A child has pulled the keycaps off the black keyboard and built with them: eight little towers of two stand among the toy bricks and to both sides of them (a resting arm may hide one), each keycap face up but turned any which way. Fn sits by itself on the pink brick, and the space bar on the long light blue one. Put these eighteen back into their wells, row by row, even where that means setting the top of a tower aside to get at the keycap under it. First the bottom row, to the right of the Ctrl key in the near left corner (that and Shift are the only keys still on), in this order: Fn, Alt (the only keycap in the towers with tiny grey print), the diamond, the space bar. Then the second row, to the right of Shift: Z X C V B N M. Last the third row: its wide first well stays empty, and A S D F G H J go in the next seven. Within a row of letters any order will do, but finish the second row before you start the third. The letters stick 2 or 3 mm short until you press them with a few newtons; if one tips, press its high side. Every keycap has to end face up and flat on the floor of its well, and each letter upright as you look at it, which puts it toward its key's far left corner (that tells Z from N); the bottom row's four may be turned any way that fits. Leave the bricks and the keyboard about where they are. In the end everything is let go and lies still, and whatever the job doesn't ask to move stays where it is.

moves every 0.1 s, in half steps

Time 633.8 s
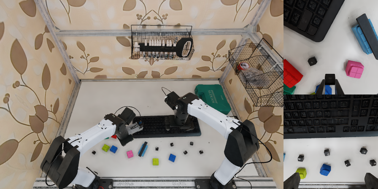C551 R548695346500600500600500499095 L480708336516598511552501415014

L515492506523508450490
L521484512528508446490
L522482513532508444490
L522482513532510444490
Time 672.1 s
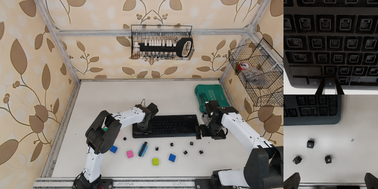C551 R587702336500600500600500499095 L500723353497600506600503504014

hold
hold
hold
hold
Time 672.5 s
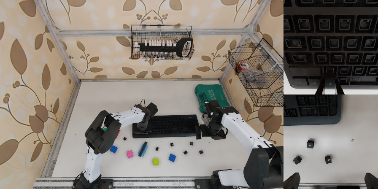C551 R587702336500600500600500499095 L500723353498600505600502503014

hold
hold
hold
hold
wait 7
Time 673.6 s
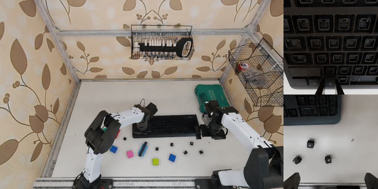C551 R587702336500600500600500499095 L500723353499600505600501502014

L500496500500500500514
L500496500
L500496503
L496498502500500503490
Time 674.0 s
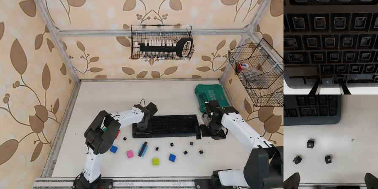C551 R587702336500600500600500499095 L501722353501600504600499502025

L494484501500500503490
L497470500500500503494
L500470503
L504474508
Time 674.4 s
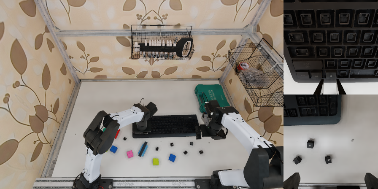C551 R587702336500600500600500499095 L500720352499600503600501502017

L504484508
L504492508
L504492508
L506492509
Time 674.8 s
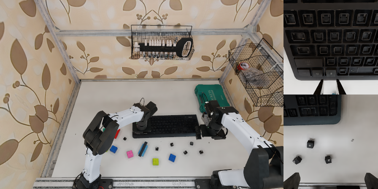C551 R587702336500600500600500499095 L500719352499600503600501502017

L506494509
L503496507
hold
hold
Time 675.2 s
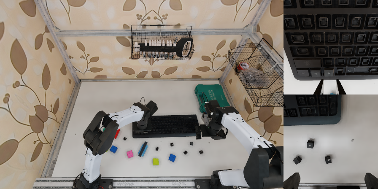C551 R587702336500600500600500499095 L501719353500600504600500502017

hold
R476502503500506500460 L490480497500500500519
R452504505500514500460 L480460493499502502519
R437526506500518500460 L459446485499502502511
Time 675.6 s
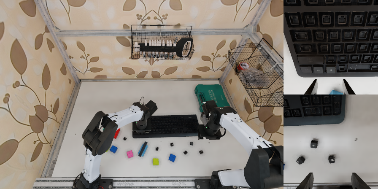C551 R583702336500600500600500497051 L500716352499600504600501502036

R434548510500522500481 L440442482
R442564513500526500490 L429450476
R459564510500526500500 L415472464493502503500
R474556513503524500500 L411486459489504505500
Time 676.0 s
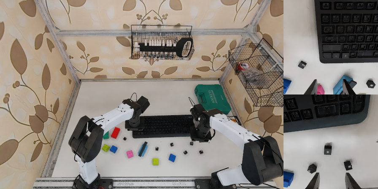C551 R575710336500600498599500488037 L489706351501600506600499503036

R484546513504522501500 L419494459489504505500
R490532510503514500500 L420494458490506503500
R493522507503508500500 L420496458492506501500
R494514505 L424498458490506500500
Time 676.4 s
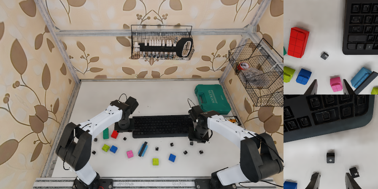C551 R574714337500600500598500481037 L476703347499600505600501503036

R494512501 L423500460490506500500
R497510498 L424502458490508500500
R497510498 L427506458488508499500
R500510497 L434506458490508497500
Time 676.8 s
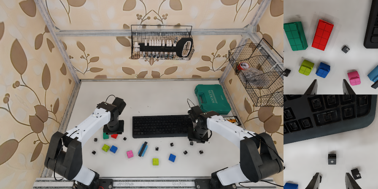C551 R574715337499600501598501480037 L463701343498600504600502503036

R501506498 L447510465490508497500
L456512466490508497500
L466512471490508497500
L475512473492506497500
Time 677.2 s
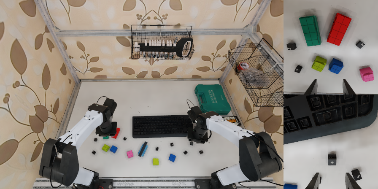C551 R574715337500600500598500480037 L455701340497600502600502502036

L481514474492506497500
L485514477492504497500
L485514480492504497500
L487516481492502497500
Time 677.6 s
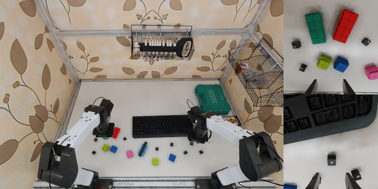C551 R574715337500600500598500480037 L452701339497600501600503500036

L486516478492502497500
L488514479493502495500
L494514481493502495500
L499512484493502495500
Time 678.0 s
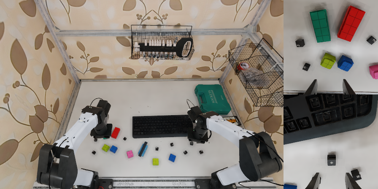C551 R574715337500600500598500480037 L449701338497600501600503500036

L503514485493502495500
L505514486493502495500
L505514486493500495500
L505514486493500495500
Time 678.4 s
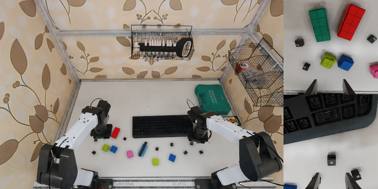C551 R574715337500600500598500480037 L449702337497600500600503499036

L505510489495500497500
L503506495
L503502500
hold
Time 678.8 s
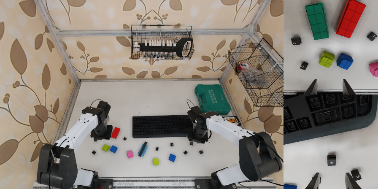C551 R574715337500600500598500480037 L450703336499600498600501499036

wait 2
R499510502
R499518502
R499524502
R499526502
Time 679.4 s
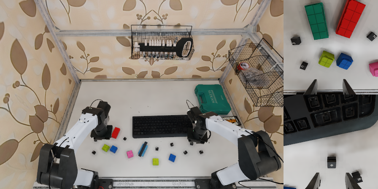C551 R574717337500600500598500480037 L450703336499600498600501499036

R499524502
R499522504
R499522502
R499520502
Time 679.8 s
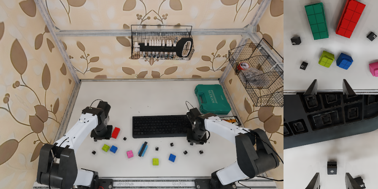C551 R574720337500600500598500480037 L450703336499600498600501499036

R499516502
R499510502
R499506502
R500506500
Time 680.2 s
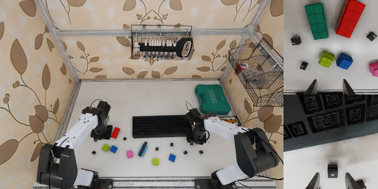C551 R574721338500600500598500480037 L450703336499600498600501499036

R501506498
R501506498
R501504498
hold
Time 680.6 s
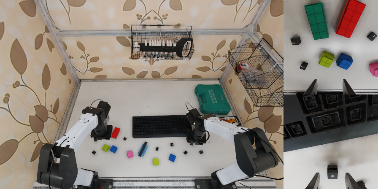C551 R574721338500600500598500480037 L450703336499600498600501499036

hold
hold
R501500498499500502463
R501500498499500502463
R501500498499500502485
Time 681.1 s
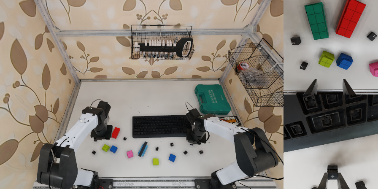C551 R574722338500600500598500480014 L450703336499600498600501499036

R500500500499500502487
R500500500499498502487
R498500499499498502487
R498468499
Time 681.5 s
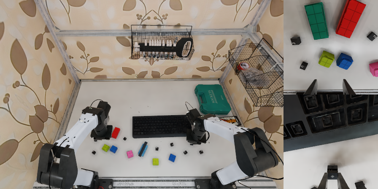C551 R574722338500600500598500481014 L450703336499600498600501499036

R498436499
R499438502
R499450504
R500474497
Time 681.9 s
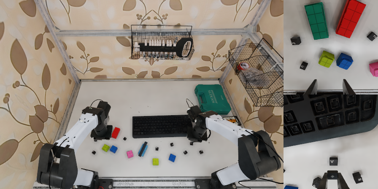C551 R573716338500600500598501481014 L450703336499600498600501499036

R502484494
R500484500
R498484503
R498484506
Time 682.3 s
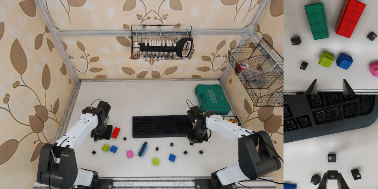C551 R574715337500600499598500482014 L450703336499600498600501499036

R497488508
R498492506
hold
hold
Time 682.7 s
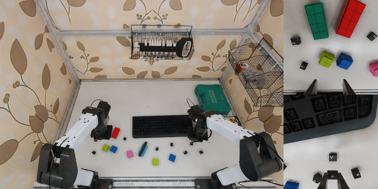C551 R573714338499600500598501481014 L450703336499600498600501499036

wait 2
R478492507502498497490
R457482512505496496490
R431482517507494493490
R421490518506496492490
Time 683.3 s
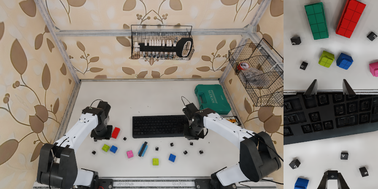C551 R567710340498600504599502485014 L450703336499600498600501499036

R426502514503500490490
R428506515504502488490
R428506518505502486490
R427508519506500487490
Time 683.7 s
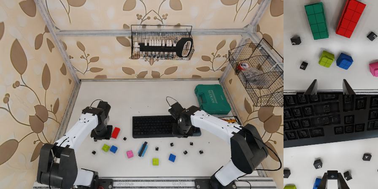C551 R553709343500600506599500490014 L450703336499600498600501499036

R427510519506500487490
R427512519506502487490
R427514519506500487490
R427516519508500486490
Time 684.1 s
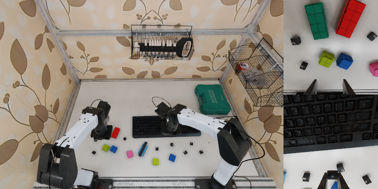C551 R537708347503599510600498493014 L450703336499600498600501499036

R428518518506500485490
R431518517506500485490
R428522518506498485490
R430524516506498485490
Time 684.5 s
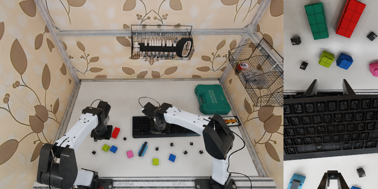C551 R525709350505599513600496495014 L450703336499600498600501499036

R432526516507498483490
R442530513507498483490
R454532509507498483490
R465532507506498485490
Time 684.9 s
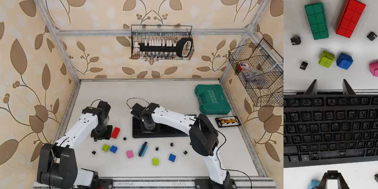C551 R512711353507598517600493498014 L450703336499600498600501499036

R474530506505500486490
R479528505505500486490
R486530502503500485490
R490532500503498485490
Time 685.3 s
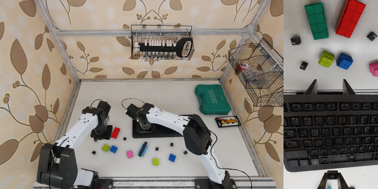C551 R507712354509598519600491499014 L450703336499600498600501499036

R494534498502498487490
R496534499504498488490
R494534501504498488490
R492534501505498489490
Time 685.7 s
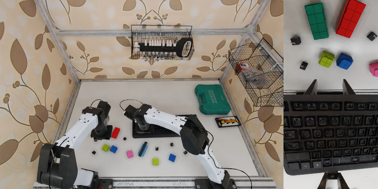C551 R506714355511598519599489500014 L450703336499600498600501499036

R494530501505498489490
R500528497504500491490
R500524500504500491490
R500522500503500492490
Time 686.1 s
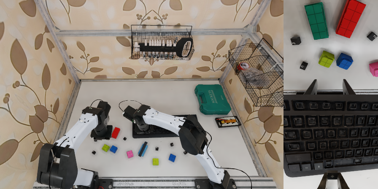C551 R505715355511597520599488500014 L450703336499600498600501499036

R500522500503500492490
R501524498503500492490
R501522498503500492490
R501514498
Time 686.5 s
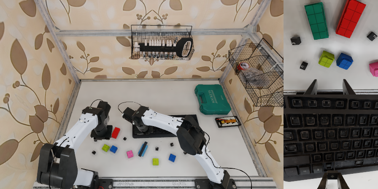C551 R505717354514597521599485500014 L450703336499600498600501499036

R500506500
hold
hold
hold
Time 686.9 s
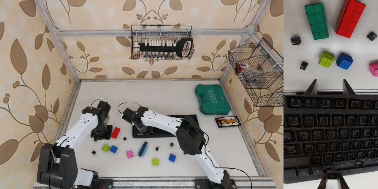C551 R505718354515596521599484500014 L450703336499600498600501499036

hold
R500506500499500502505
R497512500502500501500
R497518500
R498518499
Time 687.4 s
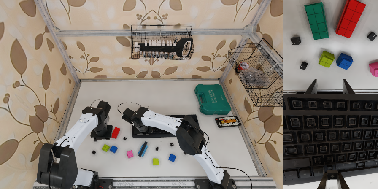C551 R505718355515596522599485500014 L450703336499600498600501499036

R500514497
R500510497
R502508497
R502506497
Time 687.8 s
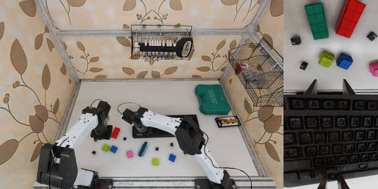C551 R505719355515596522599485500014 L450703336499600498600501499036

R502506497
R502504497
R501504498
hold
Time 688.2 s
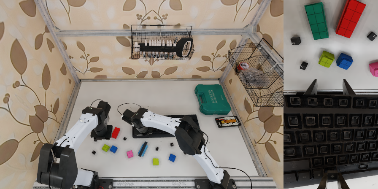C551 R505720355515596522599485500014 L450703336499600498600501499036

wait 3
R498502499
R497504498
R495504497
R495502497
R495500497
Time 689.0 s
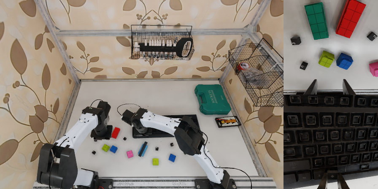C551 R505720354515596522599484500014 L450703336499600498600501499036

R497500498
R497502498
R497502498
R497502498
R497502498
R497500498
R497500498
hold
R497500498
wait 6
R497502498
hold
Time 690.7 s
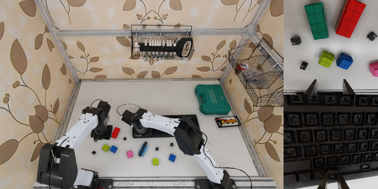C551 R504721354516596522599484500014 L450703336499600498600501499036

R498502499494500508500
R500502500488498514500
R502502501484498518500
R502502501479498522500
R502500501479498522500
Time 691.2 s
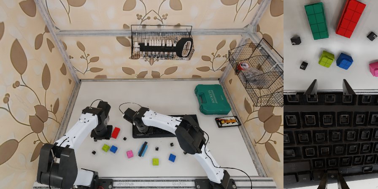C551 R505721354510598516599490500014 L450703336499600498600501499036

R502500501481496521500
R502498501484496518500
R502498501487496518500
R502498501491496513500
